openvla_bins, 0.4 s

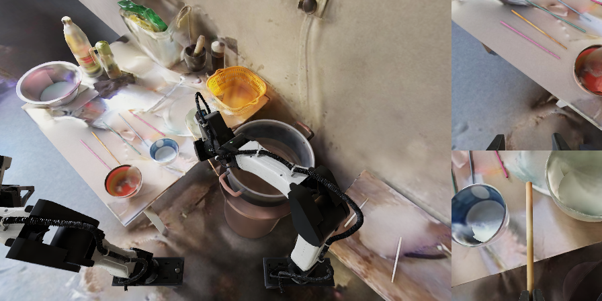R -82 -16 858, -47 -4 88, 84 -32 43, 3. L -523 100 659, 4 -23 97, 100 9 -2, 34. Camera 877, 2 -52 -86

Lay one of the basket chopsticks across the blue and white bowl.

94 120 140 136 124 111 0 128 128 128 128 128 128 93
